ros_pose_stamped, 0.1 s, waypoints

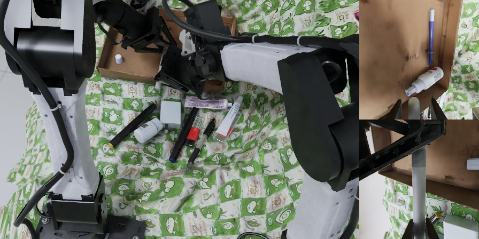R 326 125 89, 18 65 -74, 8 -76 -65, 12. L 417 134 91, 19 -66 -72, 0 -74 67, 31. Camera -118 -2 713, 49 10 -87, 20 -98 0
right_pose: {position: {x: 0.3261, y: 0.1246, z: 0.0893}, orientation: {x: -0.932, y: -0.005, z: -0.100, w: 0.348}}
right_gripper: {position: 0.0116}
left_pose: {position: {x: 0.4167, y: 0.1337, z: 0.0912}, orientation: {x: 0.928, y: 0.035, z: 0.090, w: 0.360}}
left_gripper: {position: 0.0309}

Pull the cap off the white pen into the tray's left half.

right_gripper: {position: 0.0074}
left_pose: {position: {x: 0.4173, y: 0.1345, z: 0.0898}, orientation: {x: 0.930, y: 0.033, z: 0.090, w: 0.354}}
left_gripper: {position: 0.0307}
